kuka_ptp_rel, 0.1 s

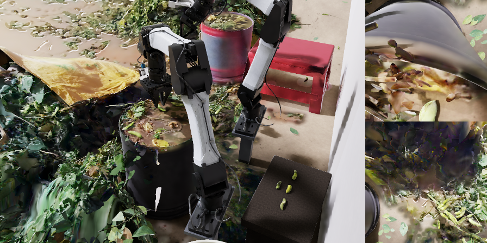R joints -12 76 96 -83 -5 -11, 273 -274 504, 47 0 -88, 0 -100 0, 94. L joints -42 116 108 -85 0 -6, 276 -22 340, -4 4 -100, -59 -80 -1, 24. Camera -196 923 1048, 30 -74 -60, -93 -38 0

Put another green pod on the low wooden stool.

R: GRIP(94.6)
L: PTP_REL {A1 -0.06, A2 0.09, A3 -0.83, A4 0.49, A5 0.00, A6 -0.06}
L: GRIP(24.3)
